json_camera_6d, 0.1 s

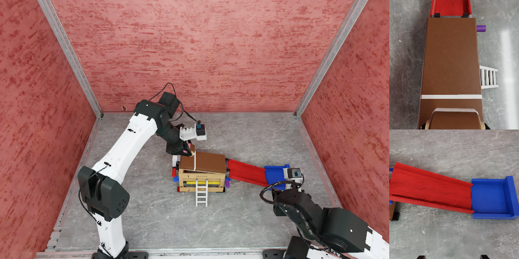R 286 207 690, -2 -20 98, 100 -2 2, 43. L -21 74 761, 55 54 64, 0 76 -64, 37. Camera 885, 1 -64 -77
{"right": {"position": [0.286, 0.207, 0.690], "rotation": [-0.017, -0.980, -0.200, 1.000, -0.021, 0.020], "gripper": 0.043}, "left": {"position": [-0.021, 0.074, 0.761], "rotation": [0.836, -0.352, -0.421, -0.003, 0.765, -0.645], "gripper": 0.037}}

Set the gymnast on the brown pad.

{"right": {"position": [0.286, 0.207, 0.690], "rotation": [-0.017, -0.980, -0.200, 1.000, -0.022, 0.020], "gripper": 0.043}, "left": {"position": [-0.022, 0.073, 0.767], "rotation": [0.845, -0.346, -0.407, 0.006, 0.767, -0.642], "gripper": 0.000}}
